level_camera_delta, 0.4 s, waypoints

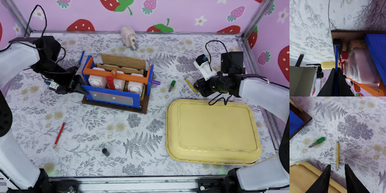R 245 628 396, -27 82 51, 87 -1 49, 32. L -215 602 340, 57 82 -9, 17 -1 99, 5. Camera 696, 2 88 47, 100 -3 0

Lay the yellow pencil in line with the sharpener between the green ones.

R499506502500500500499 L501501501499499499495
